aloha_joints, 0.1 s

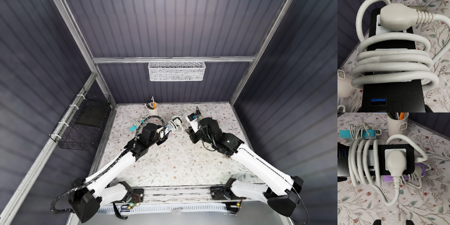R joints 41 69 70 -37 4 2, 281 -69 296, 64 50 -58, 61 -79 0, 23. L joints -38 70 56 -18 -1 29, 307 70 245, 69 -51 -52, -73 -54 -42, 49. Camera -86 49 912, 63 -1 -78, -2 -100 -1
[-0.664, 1.216, 0.982, -0.314, -0.025, 0.502, 0.52, 0.723, 1.208, 1.229, -0.648, 0.066, 0.038, 0.24]

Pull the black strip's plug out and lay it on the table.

[-0.661, 1.219, 0.979, -0.320, -0.017, 0.506, 0.07, 0.708, 1.229, 1.187, -0.566, 0.046, 0.010, 0.24]
